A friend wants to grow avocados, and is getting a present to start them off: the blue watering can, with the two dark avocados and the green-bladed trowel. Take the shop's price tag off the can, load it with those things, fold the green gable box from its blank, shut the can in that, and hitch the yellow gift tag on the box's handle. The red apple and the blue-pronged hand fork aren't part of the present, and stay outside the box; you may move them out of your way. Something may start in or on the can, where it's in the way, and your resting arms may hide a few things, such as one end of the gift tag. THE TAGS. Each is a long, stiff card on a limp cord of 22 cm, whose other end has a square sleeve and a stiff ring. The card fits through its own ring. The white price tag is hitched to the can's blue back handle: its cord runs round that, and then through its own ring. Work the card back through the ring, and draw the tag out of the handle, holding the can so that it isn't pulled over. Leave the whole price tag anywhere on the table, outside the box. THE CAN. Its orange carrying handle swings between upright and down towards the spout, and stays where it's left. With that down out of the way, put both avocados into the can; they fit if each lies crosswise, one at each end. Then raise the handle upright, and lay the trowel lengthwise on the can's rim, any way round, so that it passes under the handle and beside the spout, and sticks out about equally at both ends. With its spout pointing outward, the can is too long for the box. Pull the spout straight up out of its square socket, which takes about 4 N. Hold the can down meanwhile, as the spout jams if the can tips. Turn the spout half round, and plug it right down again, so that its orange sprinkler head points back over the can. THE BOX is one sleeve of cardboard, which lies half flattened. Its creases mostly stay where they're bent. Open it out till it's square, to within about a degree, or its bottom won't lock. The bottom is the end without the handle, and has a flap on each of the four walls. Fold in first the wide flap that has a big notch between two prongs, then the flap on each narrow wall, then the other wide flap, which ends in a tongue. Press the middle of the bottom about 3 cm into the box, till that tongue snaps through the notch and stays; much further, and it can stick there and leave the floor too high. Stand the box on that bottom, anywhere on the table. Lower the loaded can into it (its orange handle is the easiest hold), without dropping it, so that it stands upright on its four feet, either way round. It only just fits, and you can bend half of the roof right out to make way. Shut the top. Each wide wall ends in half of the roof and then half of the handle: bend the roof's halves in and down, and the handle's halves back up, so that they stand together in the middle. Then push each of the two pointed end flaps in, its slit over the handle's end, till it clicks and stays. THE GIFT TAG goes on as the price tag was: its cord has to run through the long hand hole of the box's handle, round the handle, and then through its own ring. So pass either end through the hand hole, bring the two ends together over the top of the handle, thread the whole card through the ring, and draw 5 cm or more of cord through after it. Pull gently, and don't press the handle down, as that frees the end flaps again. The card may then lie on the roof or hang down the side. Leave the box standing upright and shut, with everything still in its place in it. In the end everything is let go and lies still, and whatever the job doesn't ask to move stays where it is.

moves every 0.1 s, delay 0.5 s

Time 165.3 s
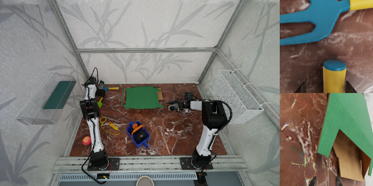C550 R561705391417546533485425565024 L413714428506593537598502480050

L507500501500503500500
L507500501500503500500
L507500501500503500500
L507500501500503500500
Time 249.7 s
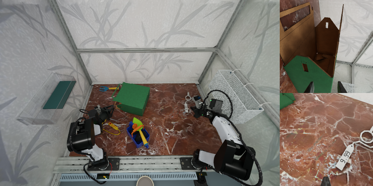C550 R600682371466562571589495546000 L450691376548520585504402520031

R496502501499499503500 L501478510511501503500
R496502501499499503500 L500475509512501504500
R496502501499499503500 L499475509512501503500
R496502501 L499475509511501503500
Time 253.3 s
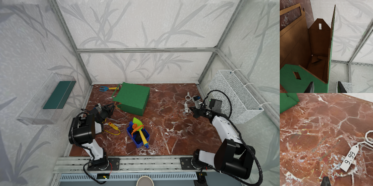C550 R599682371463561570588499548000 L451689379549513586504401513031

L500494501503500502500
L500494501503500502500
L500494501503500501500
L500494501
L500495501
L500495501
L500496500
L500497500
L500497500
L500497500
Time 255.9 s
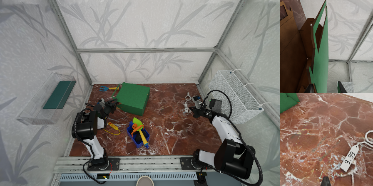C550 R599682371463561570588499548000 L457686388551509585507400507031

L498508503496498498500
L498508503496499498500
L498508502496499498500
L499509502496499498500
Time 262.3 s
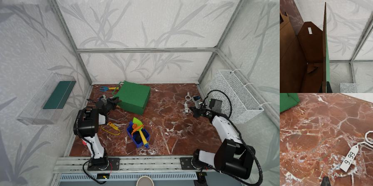C550 R599682371463561570588499548000 L460684396553510584515401503002

L512505492507507524498
L512505490507506525498
L511504490508505526498
L509504491508504526498
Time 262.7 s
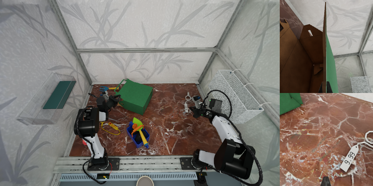C550 R599682371463561570588499548000 L462683399557513581529404494002

L508504492509504526498
L507504492509503527498
L507504492509503527498
L507504492509503527498
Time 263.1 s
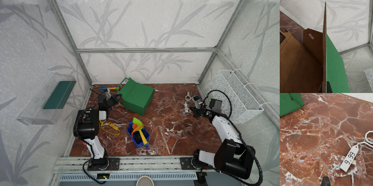C550 R599682371463561570588499548000 L465680399558517580549415482002

L506504492509503527498
L507505492509503527498
L507506492510502527498
L508506491510502527498
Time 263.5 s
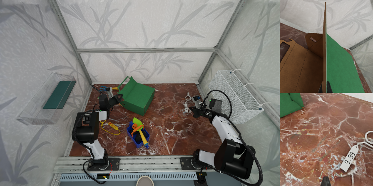C550 R599682371463561570588499548000 L467677398555520581567432471002

L507507491510502527498
L505507490510501527498
L505507490511501527498
L509502487511501528498
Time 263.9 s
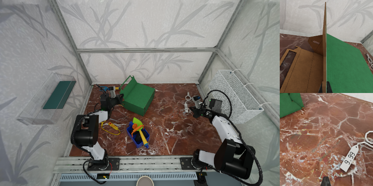C550 R599682371463561570588499548000 L470675397551523583581455463002

L513497485511501528498
L524483479511501527498
L533471475512500526498
L534470474511499524498
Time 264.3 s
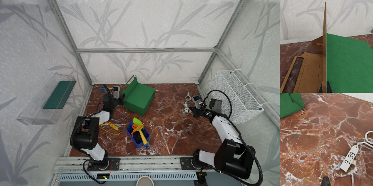C550 R599682371463561570588499548000 L473674396547525585588481457002

L530474478510498521498
L519480486508496518498
L518483488507495516498
L521482486508496516498
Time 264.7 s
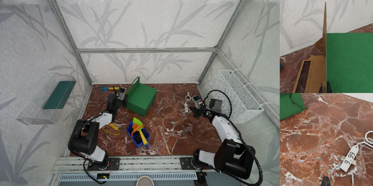C550 R599682371463561570588499548000 L481670391543526587588509454002

L519484486507496515498
L521485485507496515498
L523487484508496515498
L522489485507497514498
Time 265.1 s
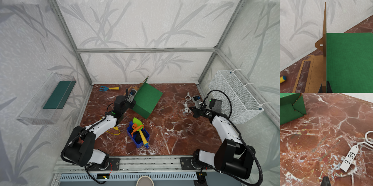C550 R599682371463561570588499548000 L495662383541524588583530453002

L524492485507497515498
L526497486508497516498
L525499488507496515498
L527503488508497516498
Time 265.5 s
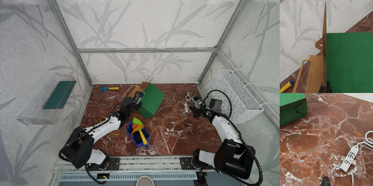C550 R599682371463561570588499548000 L505658378537523590578545456002

L529506487508497518498
L528508487508497517498
L529513486509497519498
L529517486509497521498
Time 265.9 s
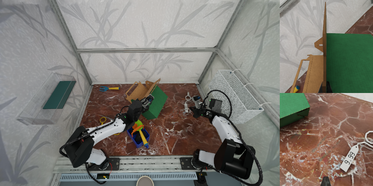C550 R599682371463561570588499548000 L516655371535520591571558460002

L523518490508497519498
L524522489508497520498
L523525489508497521498
L521525491507497519498
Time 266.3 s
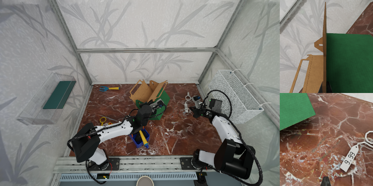C550 R599682371463561570588499548000 L528654366533516593561571466002

L519527492506497518498
L514528495505497517498
L512529497504496516498
L509529498504496514498
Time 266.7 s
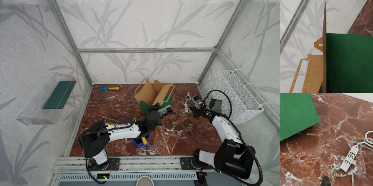C550 R599682371463561570588499548000 L540657359531511595547585475002

L503526501502496511498
L500525502501496510498
L498524503500495509498
L499523502500495508498
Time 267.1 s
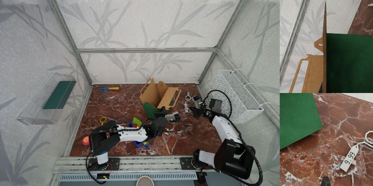C550 R599682371463561570588499548000 L548660355531508595535592481002

L499520502500496507498
L499517502501496507498
L500512501502496506498
L501510500502497504498
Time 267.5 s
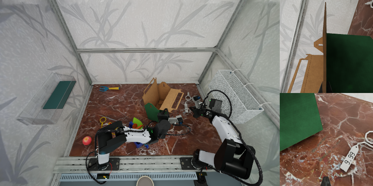C550 R599682371463561570588499548000 L552663353531506595528595485002

L500507501501497503498
L500506501501498502498
L499506502
L499505502
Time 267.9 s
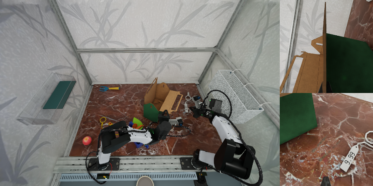C550 R599682371463561570588499548000 L552668353529507596522597486002

L499505502
L499505502
L499505502
L499505502
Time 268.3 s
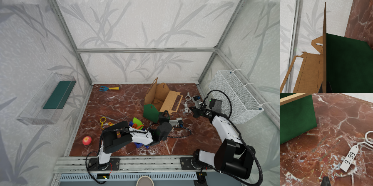C550 R599682371463561570588499548000 L553669353528506596520597488002

L499505502
L499504502
L499504501
L499504501
L499504501
L499504501
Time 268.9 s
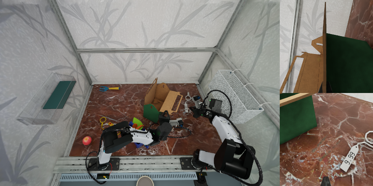C550 R599682371463561570588499548000 L553669353527506596520597489002

L499504501
L499504501
L499503501
L499503501
L499503500
L499503500
L499502500499500501532
L500500500500500500532
L500500500500500500522
L501498500
L501497500
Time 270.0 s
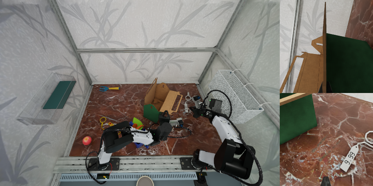C550 R599682371463561570588499548000 L553670353527505596520597489002

L501496500
L498495489
L495495478
L491494468
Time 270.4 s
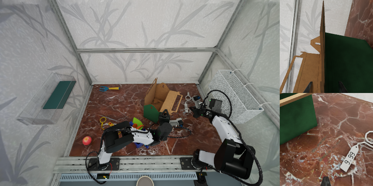C550 R599682371463561570588499548000 L553671353526506596519598489033

L487491464499501497500
L483479472496502492500
L480471481493502488500
L479470490490503486500
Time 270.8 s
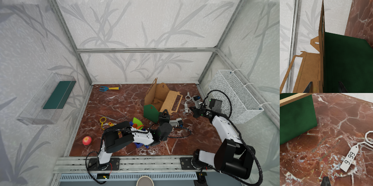C550 R599682371463561570588499548000 L553671352525506597518598489033

L481475493487504487500
L483482494485506488500
L484486494483507488500
L483484495481508487500
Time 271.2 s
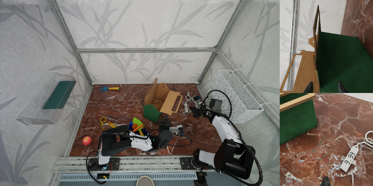C550 R599682371463561570588499548000 L551671342528508596517598487033

L482480496480508485500
R495491490500495500540 L480476496478509483500
R489481481500490499540 L480473495477509482500
R484472473500485499528 L475475496477509481500
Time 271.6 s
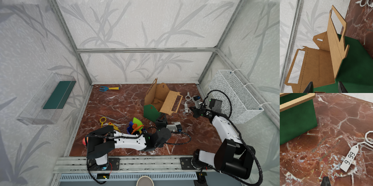C550 R599682371463561570588499548000 L546662340532514594528593477033

R481466469501483500500 L471477496476508482500
R478469465499481501500 L465483498477507483500
R475475462497481501500 L462485499478507483500
R468478462496479501500 L464488498480506484500
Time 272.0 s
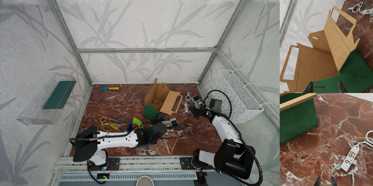C550 R598682370462562569587499549026 L540656340540525588537584460033

R463480463496478501500 L467491497482506486500
R466484468496480501500 L476497493485506489500
R462487470496480501500 L478499494486506491500
R460488471496480501500 L478498494487506491500
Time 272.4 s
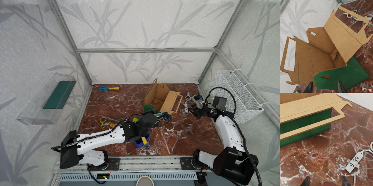C550 R592670362451561563577496564042 L528649344548536580549564442033

R462489474496482501500 L479496495488505491500
R463487476496482500500 L479492494489505490500
R463487476496482500500 L480490493489505489500
R466489478496484500500 L482489494491505490500
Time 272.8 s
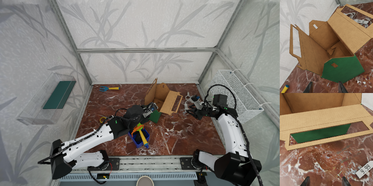C550 R584664356442562553565495576042 L518646346553540575555551434033

R467492479495484499500 L483486493492505489500
R466493479495483499500 L484483493492506489500
R470494481495485498500 L485482493493505489500
R469496482496484498500 L484481493493505489500
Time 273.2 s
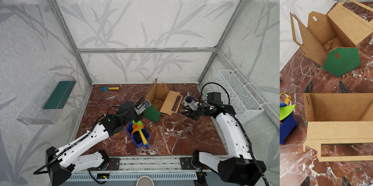C550 R571659349434563540548495588042 L510647348555546570557540429033

R467498483496483497500 L484482492493506489500
R473500486496486497500 L487484492494506490500
R472503488496484497500 L486483491494506489500
R470505489497483497500 L485483491493507489500
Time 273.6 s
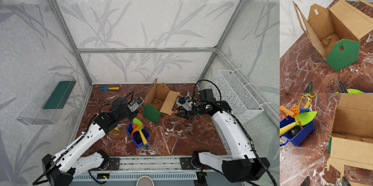C550 R557654343426564523526496596042 L501646351557549566561529426033

R475506491497486498500 L488484491495506491500
R472509491498484499500 L488483491495507490500
R470510492498482500500 L487487491493508490500
R475507495499485500500 L489489492494507492500
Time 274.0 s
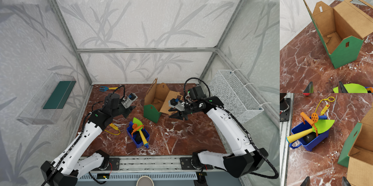C550 R547653339424564510510497599042 L495645352560550562563520424033

R471509494498482501500 L497490490497507494500
R469509493498480503500 L506492486500508496500
R473506493498483503500 L507492487501507497500
R470510491497481503500 L506491490502506497500
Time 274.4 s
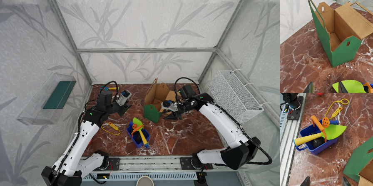C550 R537655336425566496493498600042 L488643353563550559564509424033

R469510491497480503500 L505490491503505497500
R474506491498483503500 L504490492503505497500
R473510489496481502500 L505491492503505497500
R476511488496482501500 L504491492503505497500
